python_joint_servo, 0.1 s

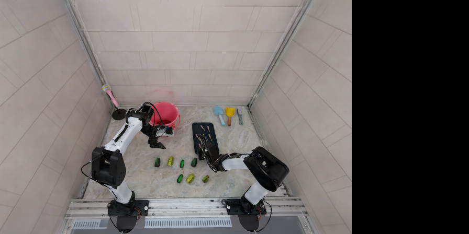R joints 38 97 32 21 17 17, 330 -113 21, 73 18 -66, -24 97 0, 22. L joints -14 96 85 -72 39 83, 291 119 189, -7 -63 -78, 98 -17 5, 77. Camera -127 66 892, 65 -1 -76, -1 -100 0
right.servo_j([0.666, 1.688, 0.560, 0.363, 0.302, 0.294])
right.gripper.move(0.022)
left.servo_j([-0.250, 1.680, 1.491, -1.251, 0.675, 1.446])
left.gripper.move(0.077)

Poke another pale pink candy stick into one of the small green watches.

right.servo_j([0.668, 1.689, 0.561, 0.360, 0.304, 0.295])
left.servo_j([-0.360, 1.555, 1.206, -1.095, 0.690, 1.492])
left.gripper.move(0.078)
